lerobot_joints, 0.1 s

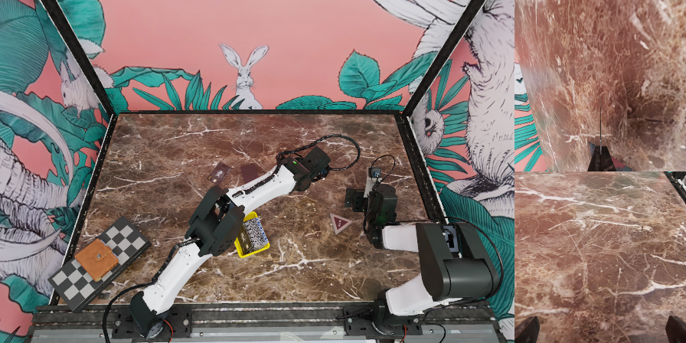R joints 1 91 23 38 9 -3, 379 -325 49, 86 -14 -50, -9 -99 11, 95. L joints -50 143 124 -47 -36 40, 443 -65 60, 66 13 -74, -73 -9 -67, 0. Camera -93 42 893, 54 -2 -84, -1 -100 1
{"right_j1.pos": 1.2, "right_j2.pos": 90.5, "right_j3.pos": 22.6, "right_j4.pos": 38.1, "right_j5.pos": 8.5, "right_j6.pos": -2.6, "right_grip.pos": 100, "left_j1.pos": -49.7, "left_j2.pos": 142.9, "left_j3.pos": 124.4, "left_j4.pos": -47.2, "left_j5.pos": -36.2, "left_j6.pos": 40.0, "left_grip.pos": 0}

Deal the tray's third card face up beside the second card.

{"right_j1.pos": 1.2, "right_j2.pos": 90.5, "right_j3.pos": 22.6, "right_j4.pos": 38.1, "right_j5.pos": 8.5, "right_j6.pos": -2.6, "right_grip.pos": 100, "left_j1.pos": -49.1, "left_j2.pos": 145.1, "left_j3.pos": 123.5, "left_j4.pos": -42.2, "left_j5.pos": -37.0, "left_j6.pos": 40.8, "left_grip.pos": 0}
